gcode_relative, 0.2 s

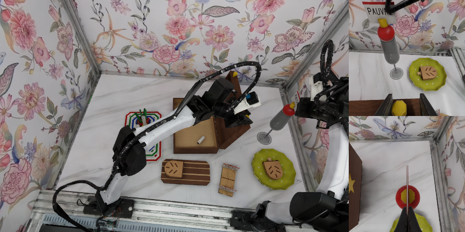R 364 -392 323, 69 0 -72, -2 -100 -2, 1. L 315 -208 285, 7 -91 -42, -100 -8 0, 34. Camera -101 41 899, 54 4 -84, 9 -100 2

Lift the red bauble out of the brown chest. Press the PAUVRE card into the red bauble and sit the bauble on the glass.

T1 G91 G1 X0.0 Y0.0 Z0.0 A0.0 B0.0 C0.0 S0.0
T2 G91 G1 X0.2 Y-0.2 Z-0.3 A0.0 B0.0 C0.0 S33.4
